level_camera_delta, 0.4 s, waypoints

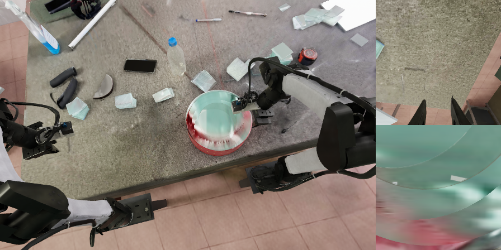R 179 718 293, -33 94 -9, -18 3 98, 91. L -500 594 151, 0 100 0, 40 0 -92, 29. Camera 776, -8 94 34, 100 9 0

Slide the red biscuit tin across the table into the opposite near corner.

R426481486498496512499 L500500500500499501499
